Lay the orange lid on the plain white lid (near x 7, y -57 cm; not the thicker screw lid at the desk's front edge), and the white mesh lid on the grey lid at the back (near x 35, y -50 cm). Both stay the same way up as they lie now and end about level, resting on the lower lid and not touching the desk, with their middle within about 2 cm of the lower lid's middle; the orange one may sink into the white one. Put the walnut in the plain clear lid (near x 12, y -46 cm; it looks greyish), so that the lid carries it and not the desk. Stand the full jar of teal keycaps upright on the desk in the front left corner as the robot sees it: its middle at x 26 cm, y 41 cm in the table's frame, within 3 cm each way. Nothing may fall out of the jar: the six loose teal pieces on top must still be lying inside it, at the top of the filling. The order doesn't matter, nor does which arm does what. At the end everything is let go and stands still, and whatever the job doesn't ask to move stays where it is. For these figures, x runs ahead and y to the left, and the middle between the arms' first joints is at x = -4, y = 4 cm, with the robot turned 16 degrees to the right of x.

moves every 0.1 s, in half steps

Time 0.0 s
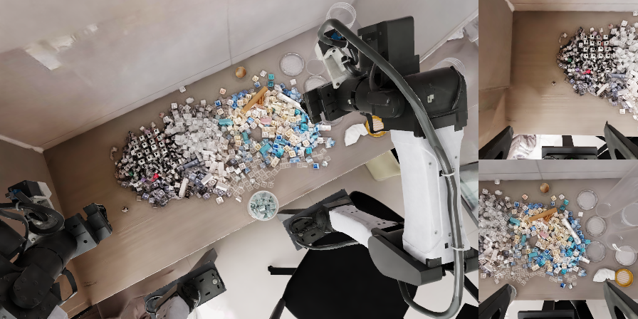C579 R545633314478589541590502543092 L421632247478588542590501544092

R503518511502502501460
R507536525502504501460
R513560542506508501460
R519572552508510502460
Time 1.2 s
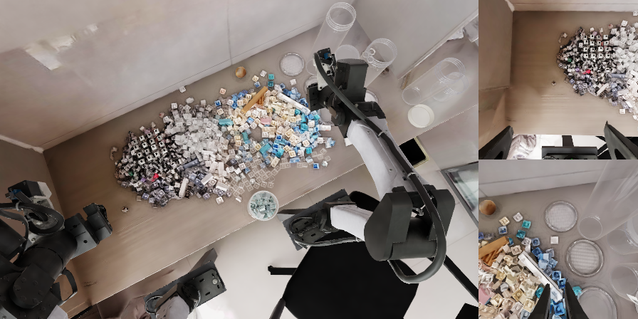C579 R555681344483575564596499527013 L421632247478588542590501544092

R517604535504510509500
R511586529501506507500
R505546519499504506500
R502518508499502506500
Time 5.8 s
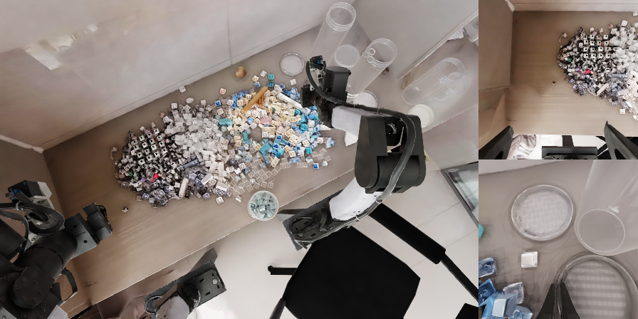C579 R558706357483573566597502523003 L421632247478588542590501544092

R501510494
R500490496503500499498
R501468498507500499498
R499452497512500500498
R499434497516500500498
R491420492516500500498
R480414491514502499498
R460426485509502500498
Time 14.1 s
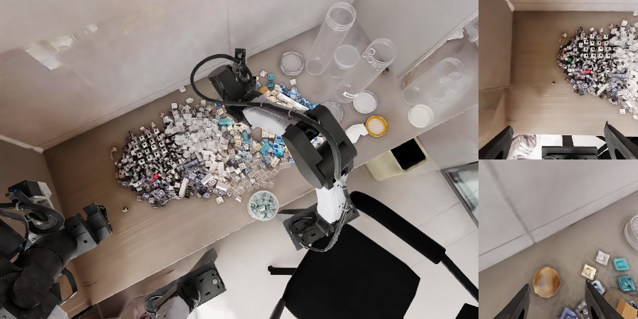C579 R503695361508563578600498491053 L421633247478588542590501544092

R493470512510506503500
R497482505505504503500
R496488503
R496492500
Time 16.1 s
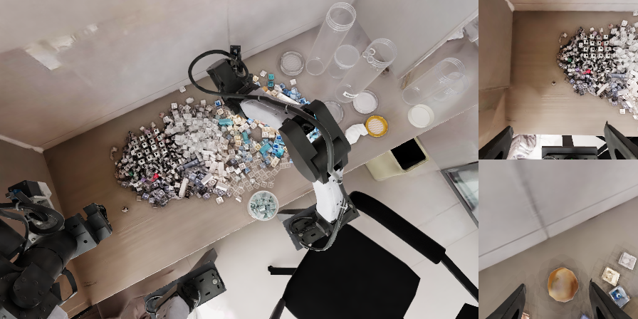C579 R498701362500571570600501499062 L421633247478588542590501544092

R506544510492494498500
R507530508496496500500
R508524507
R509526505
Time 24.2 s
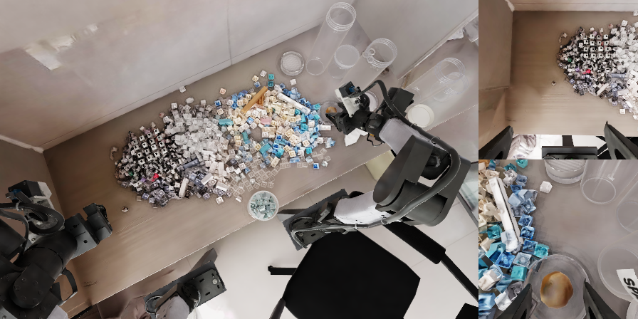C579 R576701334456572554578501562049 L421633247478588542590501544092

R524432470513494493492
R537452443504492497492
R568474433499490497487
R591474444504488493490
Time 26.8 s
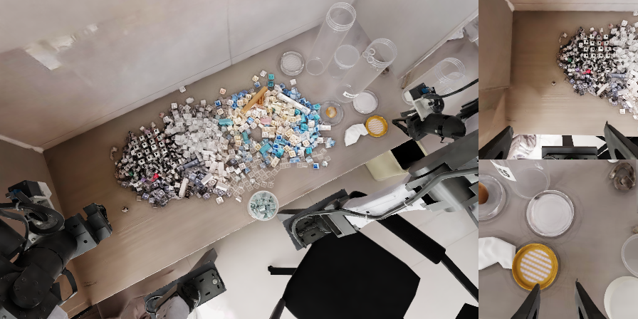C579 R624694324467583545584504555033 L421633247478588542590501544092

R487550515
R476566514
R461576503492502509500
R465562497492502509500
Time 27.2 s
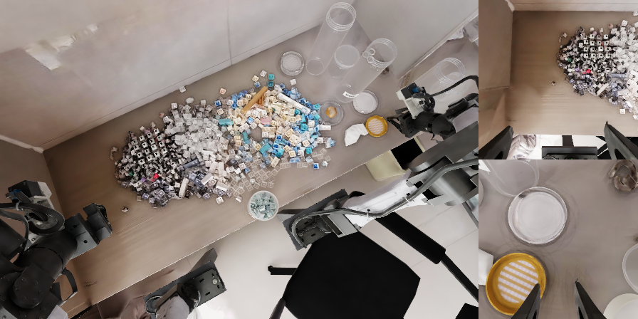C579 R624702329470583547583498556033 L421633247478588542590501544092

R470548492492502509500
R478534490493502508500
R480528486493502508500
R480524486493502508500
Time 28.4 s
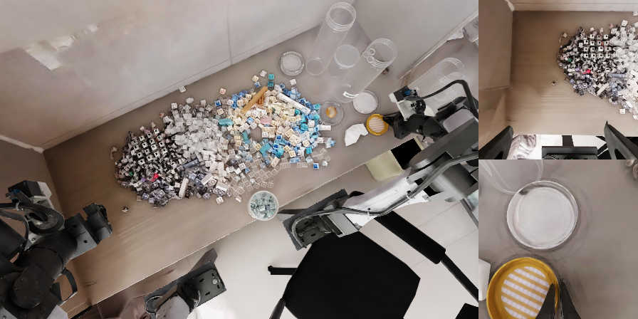C579 R621707329467582547584502555004 L421633247478588542590501544092

R496506491
R496506491
R497506494
R506488501503500495498
R515470511507500488498
R520434518512502484498
R526398526516504479498
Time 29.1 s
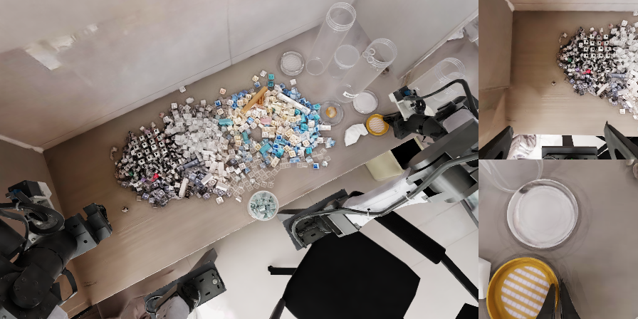C579 R622705329470583547584500554003 L421633247478588542590501544092

R519394540514522487498
R506404554511540497498
R498430561506550506498
R488452553499558513498
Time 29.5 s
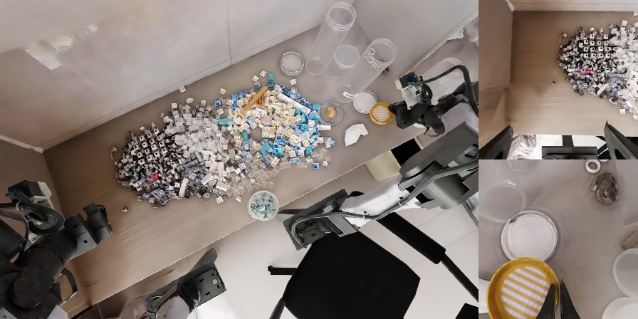C579 R621697335480584551591497541003 L421633247478588542590501544092

R492462543497554514498
R496458536499550511498
R505452528504536505498
R510452519508522502498
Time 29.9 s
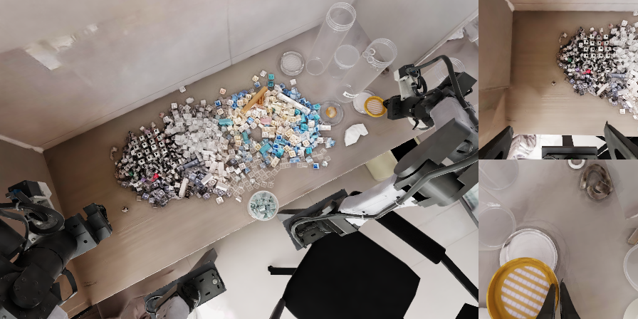C579 R619698339485586549598505521003 L421633247478588542590501544092

R514452517510512499498
R511452518512506495498
R511452518513504493498
R511452518515502494498
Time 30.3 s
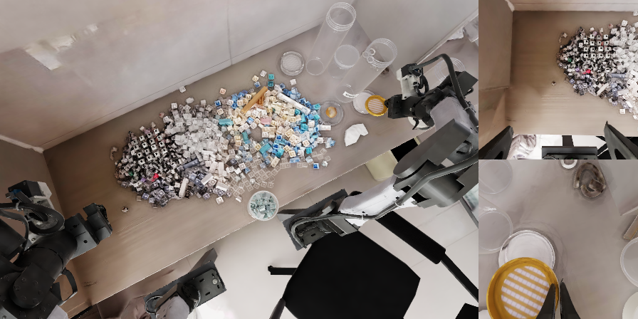C579 R620697339487586550599505516003 L421633247478588542590501544092

R507458516512500495498
R505472512508498498498
R503482511507498499498
R503486511
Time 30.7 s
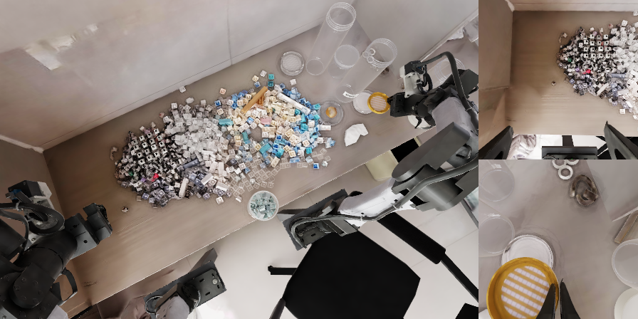C579 R620694339488585552599504516003 L421633247478588542590501544092

R504486509
R505488507
R503490506
R503494504
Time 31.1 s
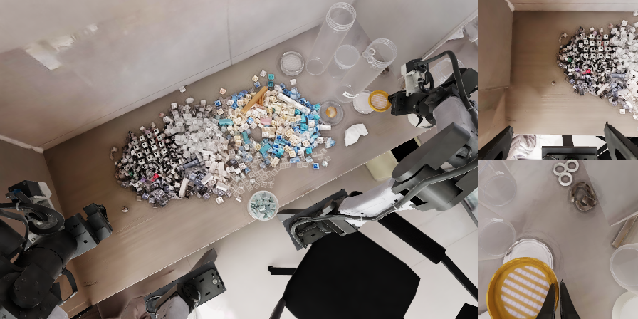C579 R620693341488584554599504516003 L421633247478588542590501544092

R502498501
hold
hold
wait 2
R497506510498508499498
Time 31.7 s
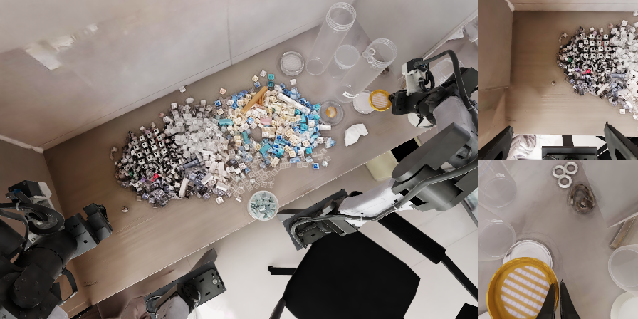C579 R621692341489583555599503516003 L421633247478588542590501544092

R495510520498518499498
R487532518496520503498
R481554510493520505498
R479574493487518507498
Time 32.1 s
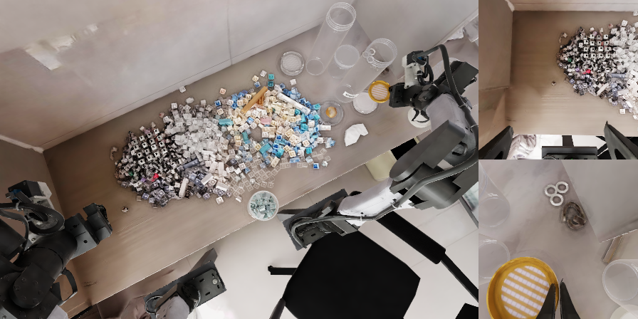C579 R621691348495580560599499511003 L421633247478588542590501544092

R478586483484514507498
R482584479483510509498
R487584474481508510498
R489576475482506508498
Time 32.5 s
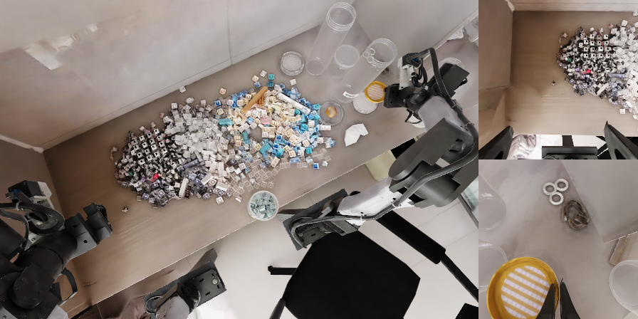C579 R620694348496579561600499508003 L421633247478588542590501544092

R487572474482506508498
R487566474482504508498
R486564476482504508498
R488562477482504508498
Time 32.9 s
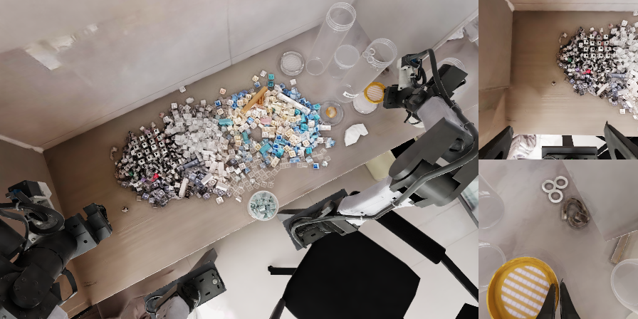C579 R620696348497580560600499507003 L421633247478588542590501544092

R488562477482504508498
R488552477484504507498
R493532484491502504498
R497512494
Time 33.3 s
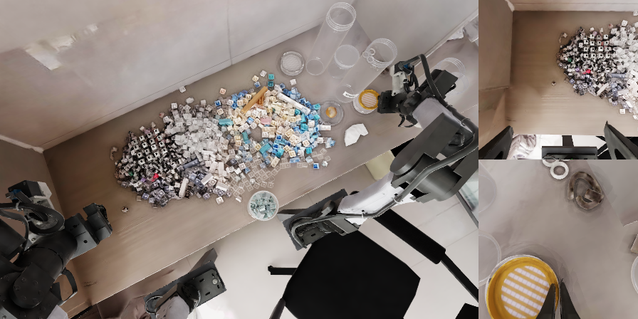C579 R618703345495583555600502506003 L421633247478588542590501544092

hold
hold
hold
R500500500500500500514
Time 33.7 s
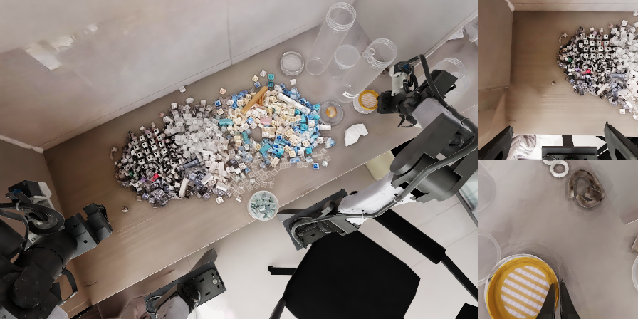C579 R618703345495584554600502505005 L421633247478588542590501544092

R500500500500500500510
R500500500500500500506
hold
hold
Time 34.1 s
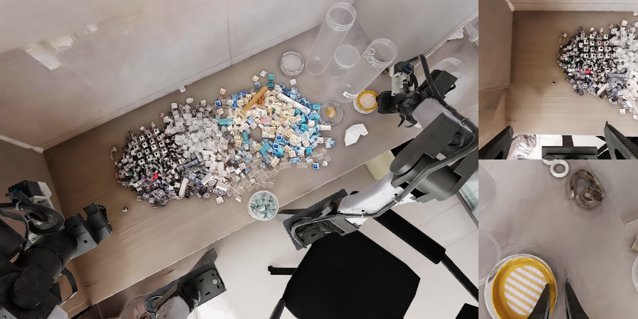C579 R618703345495584554600502505013 L421633247478588542590501544092

hold
R491502500
R479506500
R475502500
R476498498
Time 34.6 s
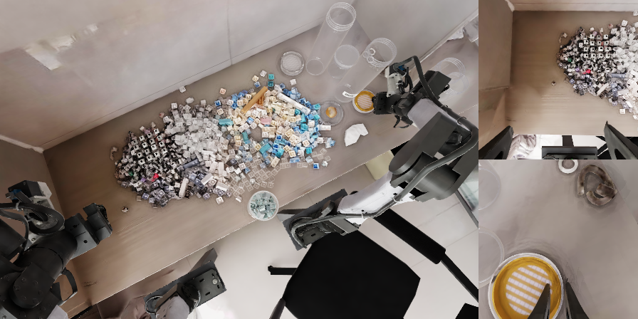C579 R615706345494584554600504506013 L421633247478588542590501544092

R485492498
R496482503
R507484499504502497515
R518484501504500497515
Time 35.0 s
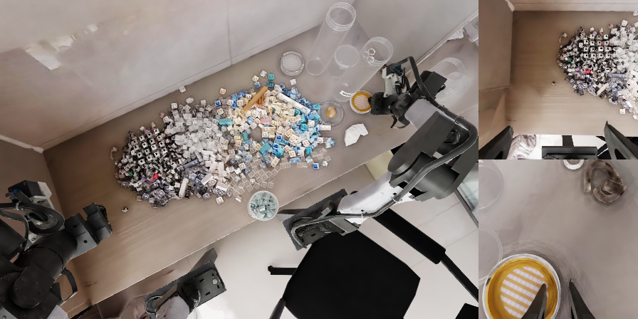C579 R614706345494584553600504506024 L421633247478588542590501544092

R521498500504500497508
R523510504
R521510503
R517508498
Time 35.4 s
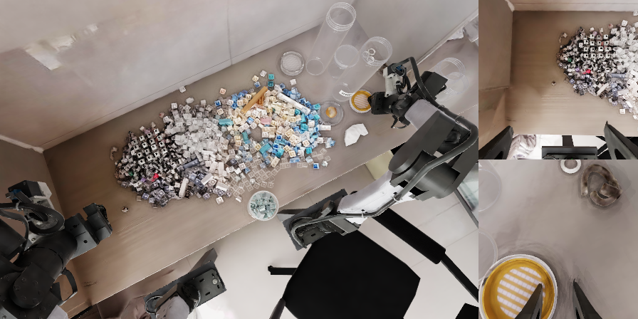C579 R615706346494583555600504506028 L421633247478588542590501544092

R516508495
R516508495
R516508495
R516508495
R514508496
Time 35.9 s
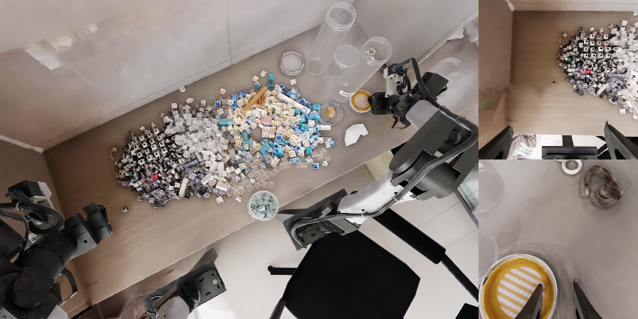C579 R615706346492583556600505507028 L421633247478588542590501544092

R514506496
R512506495
R511506497496504495500
R509506496497504498500
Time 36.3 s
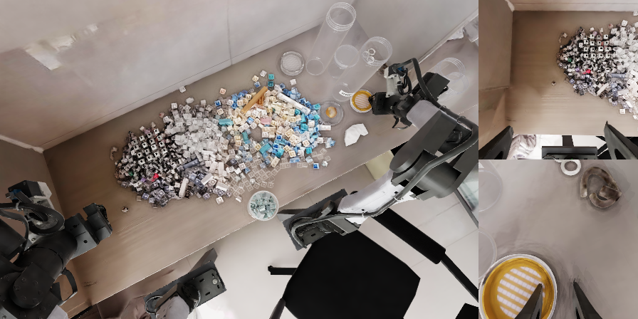C579 R615706346492582556600504508028 L421633247478588542590501544092

R509506496
R507506495
R506506494
R505506496
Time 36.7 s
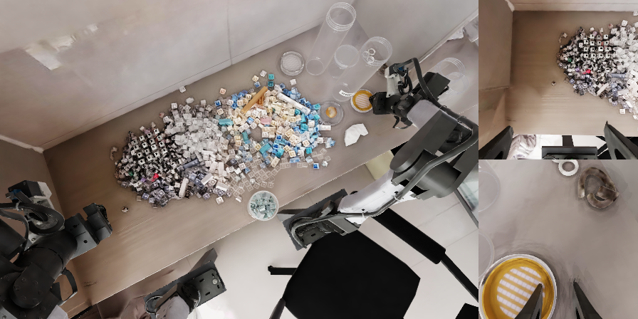C579 R616706346493582556600504507028 L421633247478588542590501544092

R503506495
R503506495
R503506495
R503506495
R501506494
R501506494
R501506494
R501506494
R505492503503502495500
R512476511508502491500
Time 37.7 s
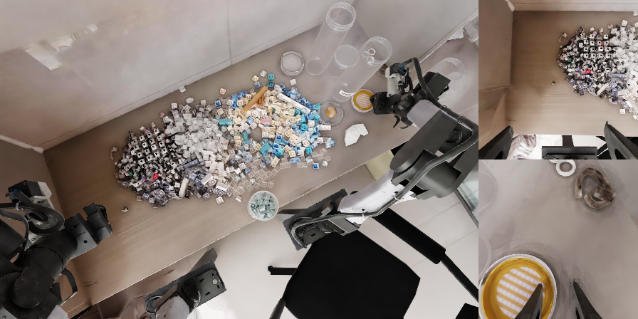C579 R616706346494582556600503507028 L421633247478588542590501544092

R516446516513502489500 L528504500503504499500
R514418519520500488500 L556508499503506499500
R526400494516504493500 L586510498504510500500
R537384470510508499500 L599510499505510503500
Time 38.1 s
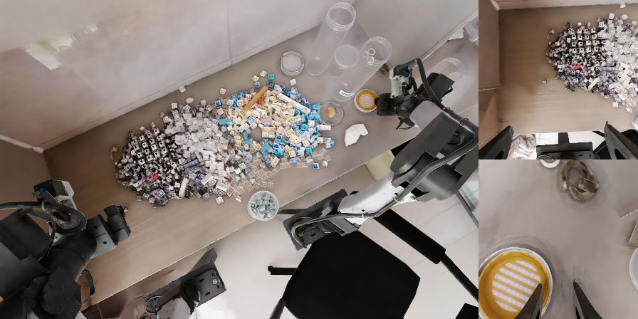C579 R621705342499585552600500501028 L432634248483588545593500536092

R510364469511500501500 L601516500505510503500
R485346487516490500500 L597520499505508503500
R462352502522482498500 L588524499503506502500
R465364510524482498500 L582524498505506503500
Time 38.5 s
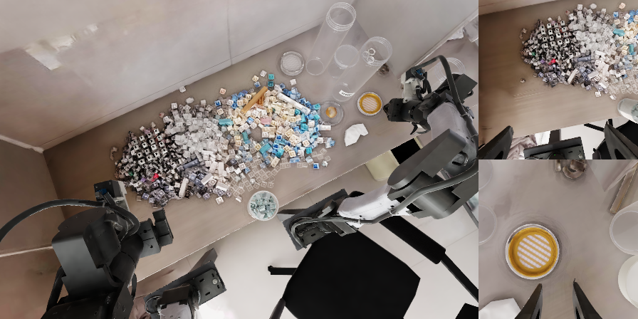C579 R620695332497589545600503499028 L451637248488586550597500523092

R470392520526484499500 L578524496506504501500
R479410529526488499500 L576524495508506502500
R481420533528488500500 L573524493510506503500
R482424531527490501500 L569522491511506504500
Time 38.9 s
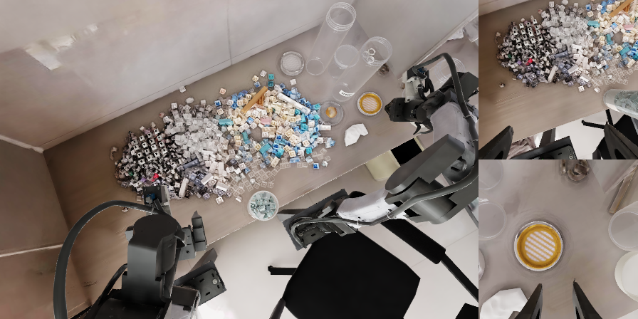C579 R620692331497589545600503501028 L468641248495584554600500510092

R482424531527490501500 L565522486514504503500
R481424533527490501500 L562520484514504503500
R482430529525490500500 L557520480517504503500
R481450521518492501500 L556518481520504502500
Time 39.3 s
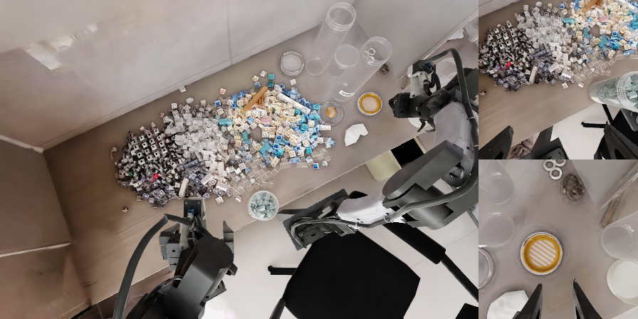C579 R619686334497586551600502503028 L480644244500581559600501498092

R483474514511494504500 L556518479522504501500
R489494508504496505500 L555516480522504501500
R494500503 L557516480525504500500
L562516480526506499500
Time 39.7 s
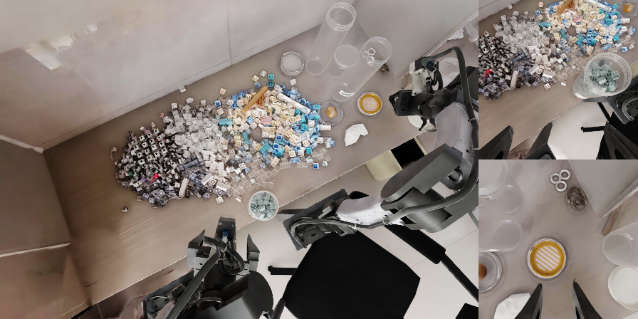C579 R618682335495583555600503505028 L493647239508575565599502486092

L567522478530508496500
L571524480532508495500
L561532498530506496500
L550536517524502498500
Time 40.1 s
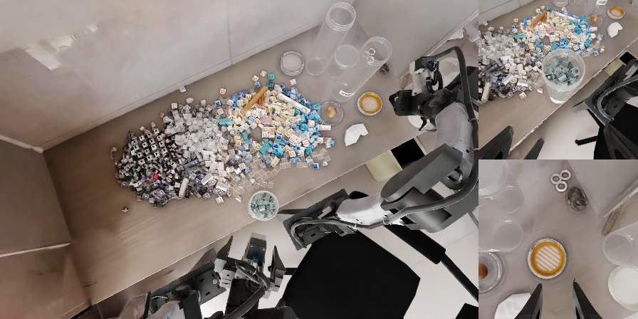C579 R618682335494583555600503505028 L510652234521564574597498474092

L520526518517498503500
L499514511511498509500
L494504506508498507500
L494500506507500504500
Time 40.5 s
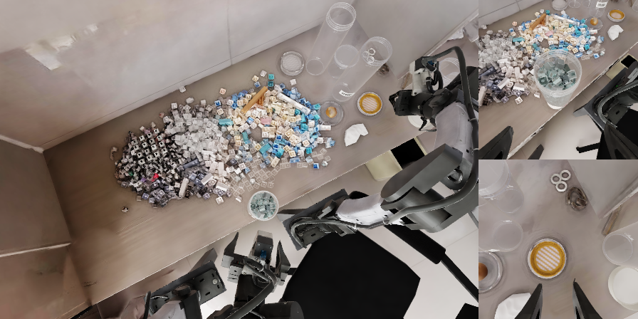C579 R618682335494583555600503505028 L512655236520562576597500475092

L495500504507500504500
L495502504506500506500
L496500503504500505500
hold
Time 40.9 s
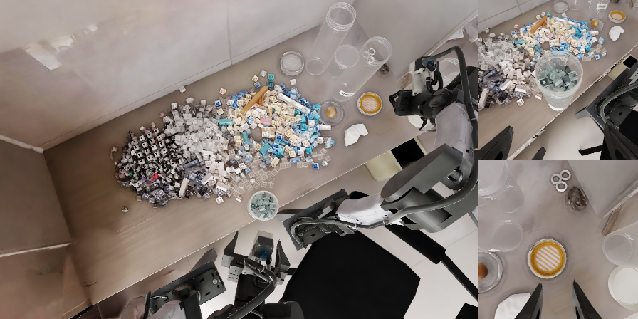C579 R618682335494583555600503505028 L511655236519560578597502475092

hold
hold
hold
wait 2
L506514522
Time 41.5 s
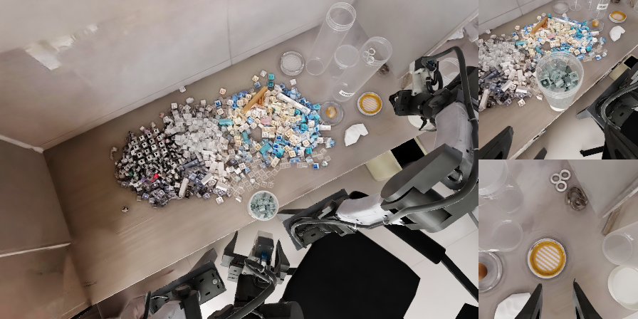C579 R618682335495583555600503505028 L512655237519559578597502475092

L512528544
L513550567
L515566575495504509500
L516568566492508509500
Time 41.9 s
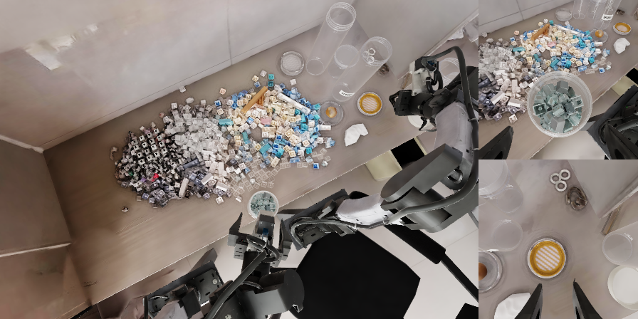C579 R618682335495583555600503505028 L514662249517556581598500479092

L515564554491512511500
L513548537491512508500
L512536527492510507500
L508522514494508503500
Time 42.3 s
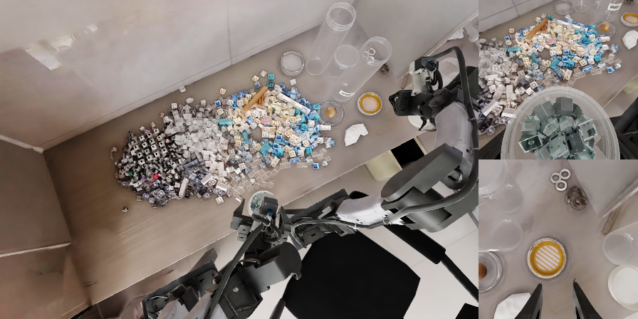C579 R618682335494584555600503505028 L516668256517559579597503477092

L506514506496506500500
L504508500494504499500
L503506502495504497500
L503504502495502497492
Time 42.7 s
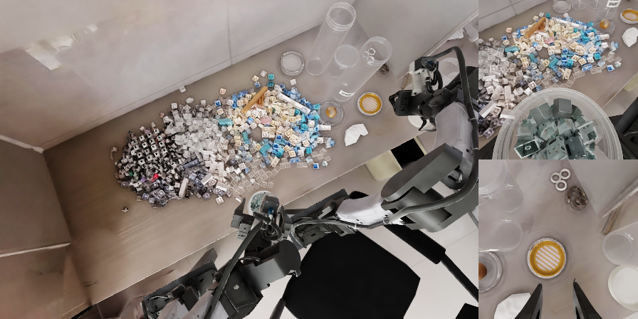C579 R618682335494584555600503505028 L516669256518559579597504475090

L503504502497502498492
L504504500497502498484
L502502501498502499484
L502500501498500499484
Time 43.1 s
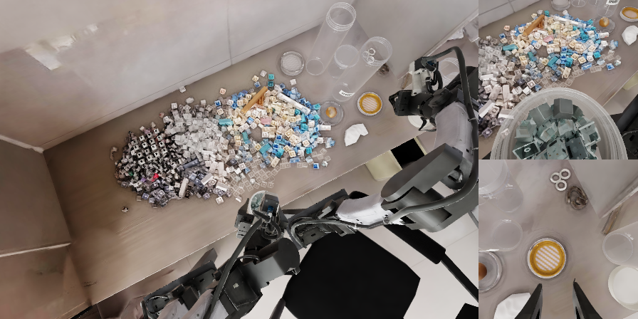C579 R618682335494584555600503505028 L516670256519560578597503475074

L502498501500500500484
L502498501501500498492
L502498501500500500492
L500484500501500498492
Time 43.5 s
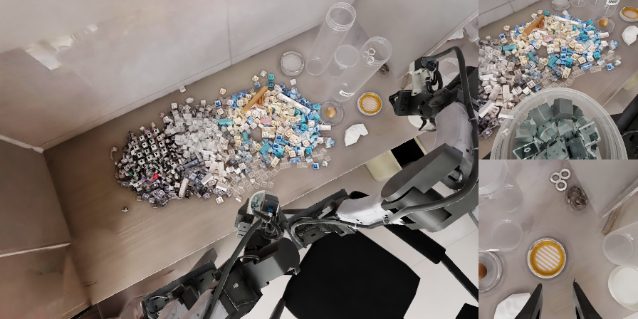C579 R618682335494584555600503505028 L516670256519560578597503474074

L500470500503500495490
L491444500505498491490
L480422498507496488490
L447412505509486489490
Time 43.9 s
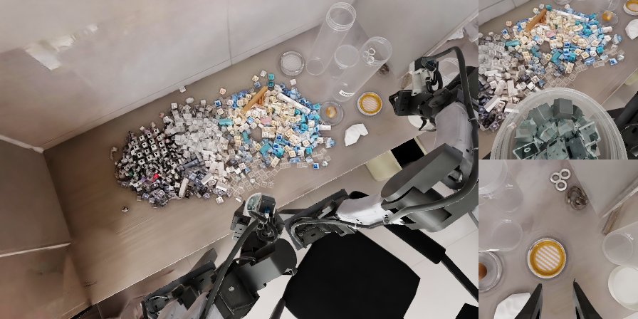C579 R618682335494584555600503505028 L514669255518563576597504474074

L421404510511476488490
L388418511512466491490
L369432509510462494490
L356450504510456494490
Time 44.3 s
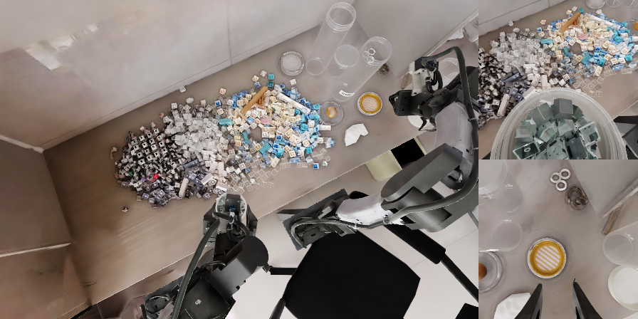C579 R618682335494584555600503505028 L496662255506564577599504489074

L352464497511456497490
L356476488511454497490
L355494476506454501490
L364500469503454502490
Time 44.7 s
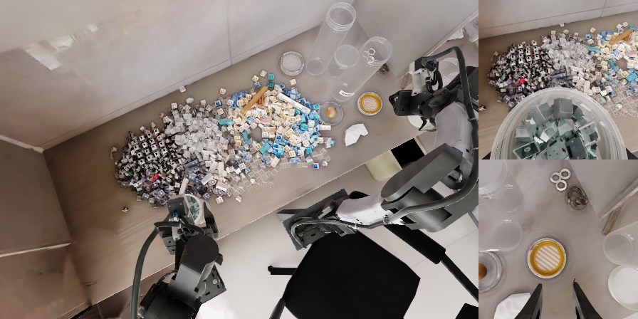C579 R618682335494584555600503505028 L467659253482562577597501522074

L372500467503454504490
L382498461503454504490
L388496458503454504490
L396498453503456504490
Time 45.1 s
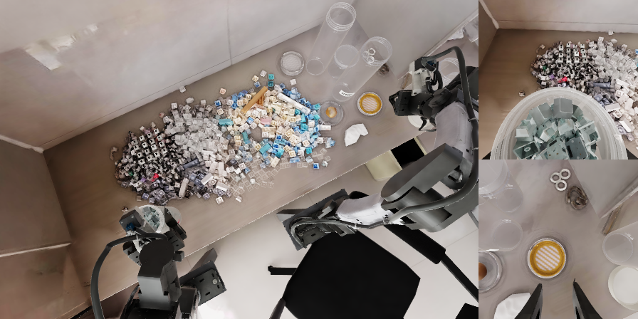C579 R618682335494584555600503505028 L446659246460561568586501550074

L401498451503456504490
L407496450503458504490
L409496449501458503490
L415494448503458504490
